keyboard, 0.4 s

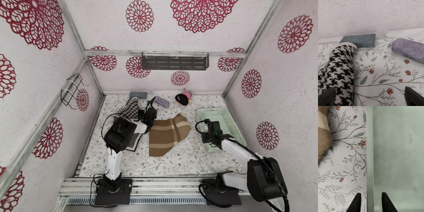R 338 831 425, 4 85 53, 99 -9 8, 29. L -83 802 629, -16 37 92, 98 18 10, 93. Camera 902, 1 77 64, 100 -2 0

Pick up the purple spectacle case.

R> r3 z16 L> d41 f4 w21 k1 e2 j2
